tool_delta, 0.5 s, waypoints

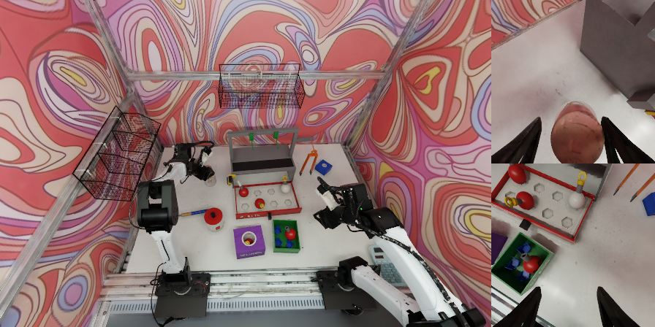R 293 716 353, -28 83 49, 86 -1 51, 64. L -198 790 620, 37 76 53, 81 1 -58, 71. Camera 891, 0 77 64, 100 1 0

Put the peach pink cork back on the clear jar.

R501500499501500500501 L504499498500502501495
